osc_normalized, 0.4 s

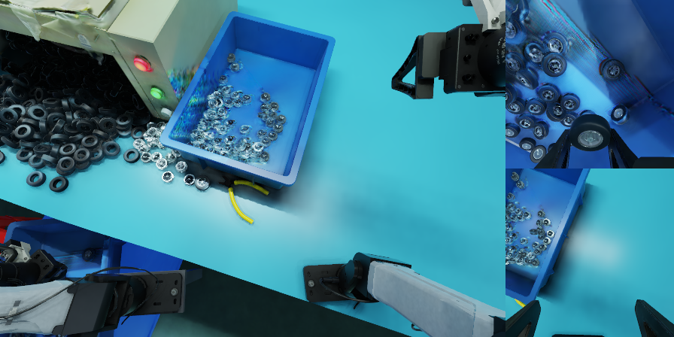R 275 -274 307, 47 2 -89, 1 -100 -2, 92. L 44 508 -144, -1 -1 -100, 75 -66 0, 38. Camera 59 -7 554, 36 -4 -93, -5 -100 3

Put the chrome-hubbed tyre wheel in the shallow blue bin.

[0.000, 0.000, 0.000, 0.000, 0.000, 0.000, -1.00, -0.002, -0.009, -0.369, 0.001, 0.000, 0.000, 0.41]
